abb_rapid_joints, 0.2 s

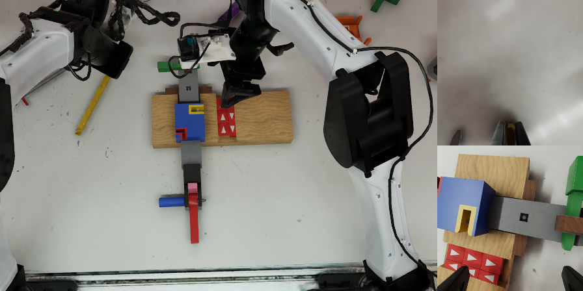R joints 25 138 120 -76 -29 -77, 379 -43 59, -24 41 -88, 96 22 -17, 92. L joints -17 122 84 -32 4 15, 451 155 16, 31 -17 -93, -52 -85 -2, 8. Camera 0 0 854, 31 -5 -95, -3 -100 4
T_ROB_R: MoveAbsJ [24.6,138.2,119.9,-76.0,-29.2,-77.0], vmax, fine, tool0;
T_ROB_R: g_MoveTo 91.7;
T_ROB_L: MoveAbsJ [-17.0,122.0,84.2,-31.6,4.0,14.8], vmax, fine, tool0;
T_ROB_L: g_MoveTo 8.3;

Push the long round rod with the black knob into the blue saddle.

T_ROB_L: MoveAbsJ [-17.4,122.0,84.2,-32.1,4.6,13.9], vmax, fine, tool0;
T_ROB_L: g_MoveTo 4.8;
